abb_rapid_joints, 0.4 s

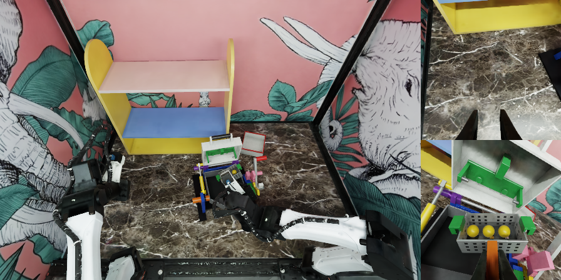R joints 66 75 41 0 50 5, 259 -49 185, 92 17 -36, 31 -87 38, 11. L joints 19 50 56 -58 15 20, 237 336 223, 64 -6 -77, -10 -99 0, 24. Camera -112 36 878, 64 0 -77, -1 -100 0
T_ROB_R: MoveAbsJ [65.6,75.0,40.7,-0.2,50.0,5.1], vmax, fine, tool0;
T_ROB_R: g_MoveTo 10.9;
T_ROB_L: MoveAbsJ [18.9,50.2,55.8,-58.1,15.0,19.7], vmax, fine, tool0;
T_ROB_L: g_MoveTo 23.6;

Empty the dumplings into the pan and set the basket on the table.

T_ROB_R: MoveAbsJ [66.4,76.7,45.0,-14.9,52.7,-9.9], vmax, fine, tool0;
T_ROB_R: g_MoveTo 0.0;
T_ROB_L: g_MoveTo 23.7;
